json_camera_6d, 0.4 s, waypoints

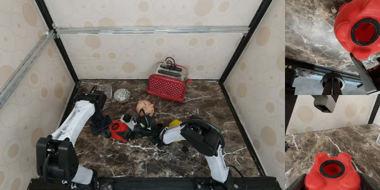R -122 177 856, -93 -6 37, 29 -73 62, 77. L -176 197 777, 21 73 65, 86 -46 24, 1. Camera 879, 0 -64 -77
{"right": {"position": [-0.122, 0.177, 0.856], "rotation": [-0.233, -0.679, -0.696, 0.291, -0.732, 0.617], "gripper": 0.077}, "left": {"position": [-0.176, 0.197, 0.777], "rotation": [-0.471, -0.507, 0.721, 0.857, -0.456, 0.239], "gripper": 0.001}}

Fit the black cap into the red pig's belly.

{"right": {"position": [-0.116, 0.182, 0.861], "rotation": [-0.242, -0.686, -0.686, 0.308, -0.725, 0.616], "gripper": 0.037}, "left": {"position": [-0.168, 0.147, 0.810], "rotation": [-0.749, -0.271, 0.605, 0.595, -0.677, 0.434], "gripper": 0.000}}
